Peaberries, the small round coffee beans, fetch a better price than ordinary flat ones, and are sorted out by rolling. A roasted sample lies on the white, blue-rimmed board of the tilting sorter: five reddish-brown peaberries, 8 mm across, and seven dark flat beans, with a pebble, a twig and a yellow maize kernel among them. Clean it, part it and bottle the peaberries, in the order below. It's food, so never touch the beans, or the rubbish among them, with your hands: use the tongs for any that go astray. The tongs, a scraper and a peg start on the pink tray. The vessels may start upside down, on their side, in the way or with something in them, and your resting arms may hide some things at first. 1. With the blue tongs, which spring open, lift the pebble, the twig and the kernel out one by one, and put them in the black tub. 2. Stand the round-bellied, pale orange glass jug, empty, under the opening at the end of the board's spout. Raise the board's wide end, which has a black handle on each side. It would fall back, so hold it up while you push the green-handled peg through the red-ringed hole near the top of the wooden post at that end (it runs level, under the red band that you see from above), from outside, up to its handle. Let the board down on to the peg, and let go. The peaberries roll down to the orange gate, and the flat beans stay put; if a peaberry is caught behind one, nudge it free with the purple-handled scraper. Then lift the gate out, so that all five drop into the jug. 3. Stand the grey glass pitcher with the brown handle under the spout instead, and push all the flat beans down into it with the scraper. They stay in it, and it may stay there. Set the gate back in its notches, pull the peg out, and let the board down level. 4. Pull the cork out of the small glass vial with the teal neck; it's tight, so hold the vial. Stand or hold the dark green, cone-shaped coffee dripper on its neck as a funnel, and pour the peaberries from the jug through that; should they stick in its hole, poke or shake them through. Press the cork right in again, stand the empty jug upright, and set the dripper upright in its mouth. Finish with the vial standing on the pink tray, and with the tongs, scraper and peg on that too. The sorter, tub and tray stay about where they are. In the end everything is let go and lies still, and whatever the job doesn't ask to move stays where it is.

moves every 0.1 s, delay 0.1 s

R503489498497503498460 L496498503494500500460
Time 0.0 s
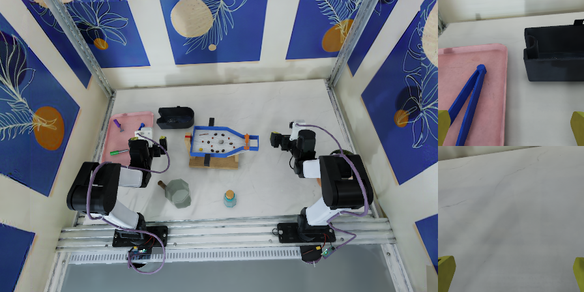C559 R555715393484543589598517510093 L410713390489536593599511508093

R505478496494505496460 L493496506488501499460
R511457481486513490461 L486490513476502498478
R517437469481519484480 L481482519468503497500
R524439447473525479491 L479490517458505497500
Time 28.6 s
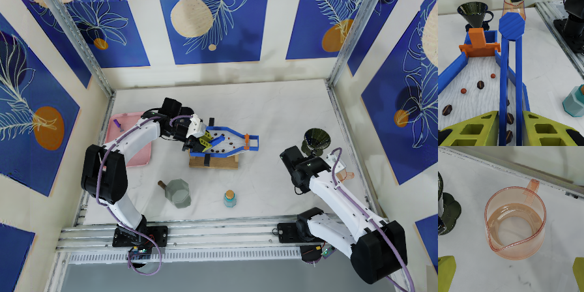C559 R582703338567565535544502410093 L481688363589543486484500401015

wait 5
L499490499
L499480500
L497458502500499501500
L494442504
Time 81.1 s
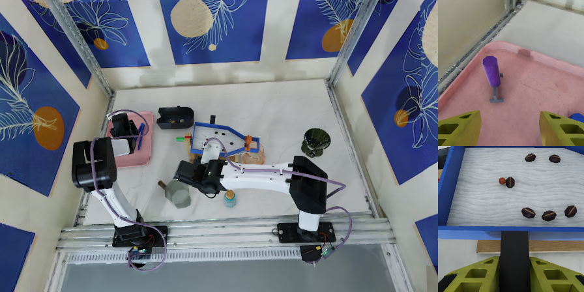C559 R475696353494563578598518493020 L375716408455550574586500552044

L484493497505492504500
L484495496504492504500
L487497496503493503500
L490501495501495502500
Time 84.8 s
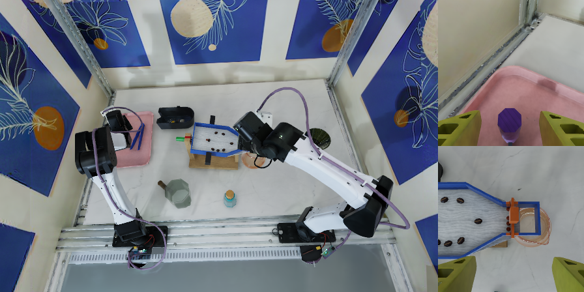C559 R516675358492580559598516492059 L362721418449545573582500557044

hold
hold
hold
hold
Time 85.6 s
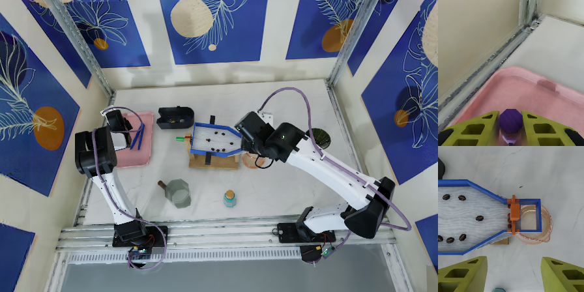C559 R516675357491581558598516492041 L362720419449545574582500557014

R495512512 L500501500500500500492
R492511514 L500501500500500500492
R491511515 L500491500
R490511515 L500480499
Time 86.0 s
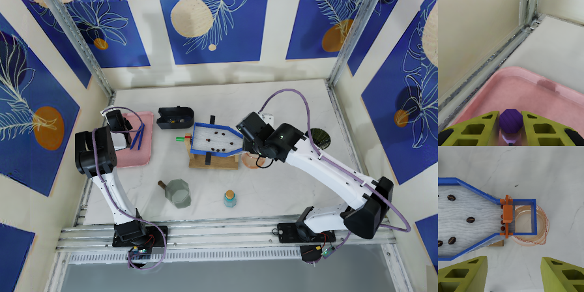C559 R518679359492581558599515492041 L362720419449545574582500557014

R490513515 L506458497
R490514516 L512437493500502501490
R490515516 L531422485501505502490
R490514516 L546420478501508502490
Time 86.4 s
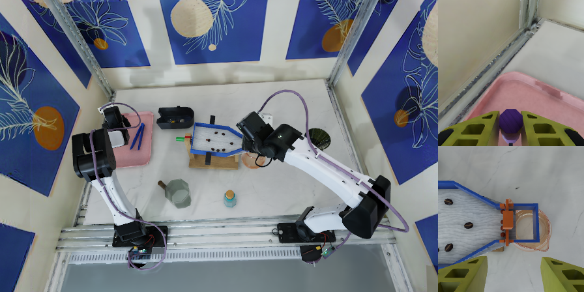C559 R517681361492581558598515492041 L363712418450546573583500556014

R490514516 L563436470498511503490
R490514516 L568457461494511503490
R490515516 L568477454490510503490
R490515516 L565485452488509504490
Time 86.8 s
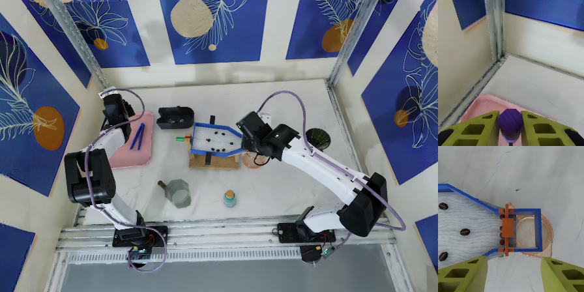C559 R517685364492581558598515492041 L383684413459537583590498545014

R490514516 L564486452489509504490
R491514516 L563485451491509505490
R491515515 L562487450491508505490
R491515515 L561489449491507505490
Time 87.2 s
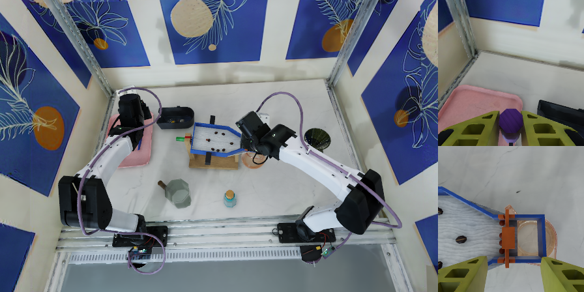C559 R516688367492581558598515492041 L408673403472539588596502529014

R491515515 L560491450491507505490
R490515516 L558486452493506505490
R491515515 L557481454496506505490
R491514515 L556480454498505505490
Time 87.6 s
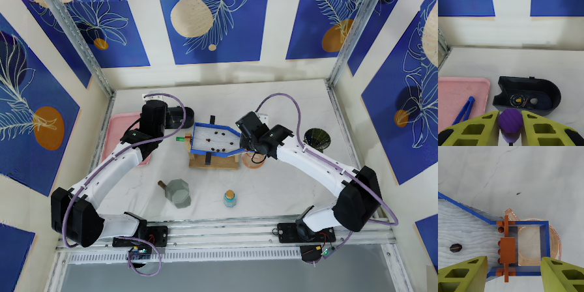C559 R516692369492581558598515492041 L435669390486543589599508512014

R492511512 L554484453498505505490
R492507510 L553488455498505506490
R493506508 L552502459497504507490
R493506507 L553516462496504508490
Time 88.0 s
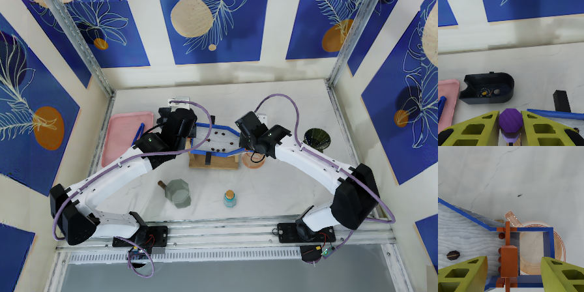C559 R515693371492581558598516492041 L461661376500542591600508496014

R494506507 L535536472497501508490
R494507506 L517544482498498507490
R495506505 L499542491500495505490
R497503503 L495537497501494503490
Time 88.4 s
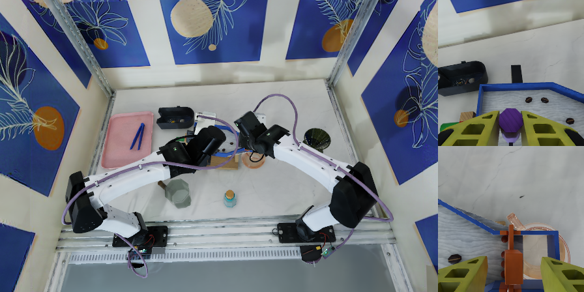C559 R514695372491581558598516493041 L476670368505546588598514488014

R498500502 L495523499502495501490
L496511499503496500490
L495504499503496501490
L494504498502496502490
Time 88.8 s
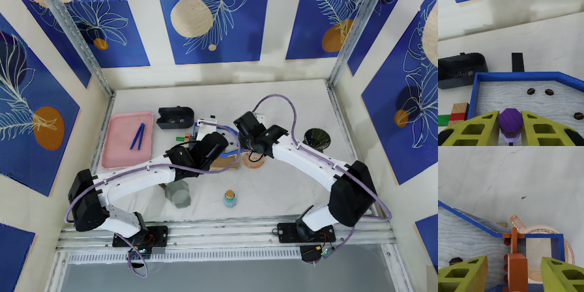C559 R514695373491581559598516493041 L476676368503547588599514490014

L493506497501497503490
L493506497501497503490
L494507497501498503490
L495505498500498502490
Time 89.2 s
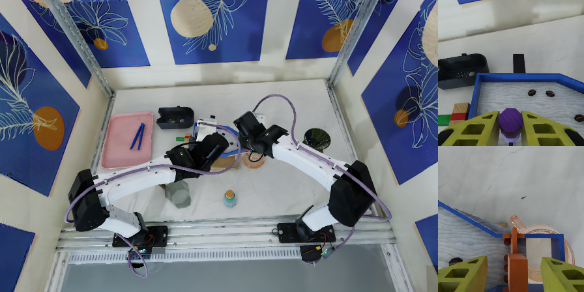C559 R514695373491581559598516493041 L476677368501545589599514491014

L497502499
hold
hold
hold
